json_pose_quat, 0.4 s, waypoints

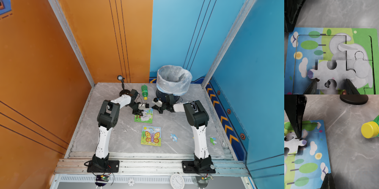R 452 -39 17, 23 83 -50, 96 -26 1, 0. L 395 58 24, -6 -54 -84, -99 10 1, 40. Camera -122 48 897, 64 1 -77, 1 -100 -1
{"right": {"position": [0.452, -0.039, 0.017], "rotation": [0.300, -0.688, -0.527, -0.399], "gripper": 0.000}, "left": {"position": [0.395, 0.058, 0.024], "rotation": [0.213, 0.644, -0.710, 0.188], "gripper": 0.040}}

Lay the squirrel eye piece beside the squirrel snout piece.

{"right": {"position": [0.446, -0.043, 0.002], "rotation": [0.296, -0.706, -0.521, -0.377]}, "left": {"position": [0.393, 0.059, 0.022], "rotation": [0.217, 0.650, -0.705, 0.186], "gripper": 0.037}}
